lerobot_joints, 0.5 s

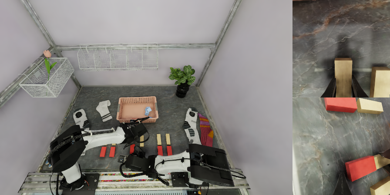R joints 80 90 34 1 19 -10, 114 17 17, 42 47 -78, 91 -21 36, 0. L joints -58 107 64 -37 -16 -56, 228 23 14, 31 0 -95, 0 -100 0, 24. Camera -50 -63 790, 64 -1 -77, -2 -100 0
{"right_j1.pos": 80.0, "right_j2.pos": 90.0, "right_j3.pos": 33.6, "right_j4.pos": 0.7, "right_j5.pos": 19.5, "right_j6.pos": -10.1, "right_grip.pos": 0, "left_j1.pos": -58.1, "left_j2.pos": 106.5, "left_j3.pos": 64.4, "left_j4.pos": -37.4, "left_j5.pos": -15.5, "left_j6.pos": -56.5, "left_grip.pos": 25}

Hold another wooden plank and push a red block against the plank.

{"right_j1.pos": 82.7, "right_j2.pos": 91.1, "right_j3.pos": 46.9, "right_j4.pos": -10.8, "right_j5.pos": 21.0, "right_j6.pos": -7.4, "right_grip.pos": 0, "left_j1.pos": -58.0, "left_j2.pos": 105.7, "left_j3.pos": 64.3, "left_j4.pos": -38.2, "left_j5.pos": -14.9, "left_j6.pos": -56.5, "left_grip.pos": 46}
